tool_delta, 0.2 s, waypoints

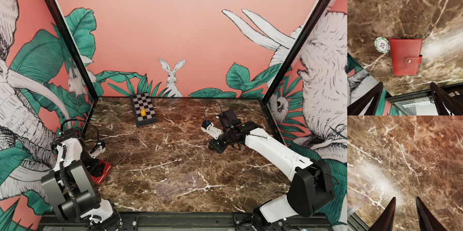R 199 740 430, -29 92 28, 68 0 74, 41. L -363 799 325, -1 100 -2, 92 0 -38, 92. Camera 878, 1 77 64, 100 -2 0

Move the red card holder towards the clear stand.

R500500500500500500499 L500501503498500502501
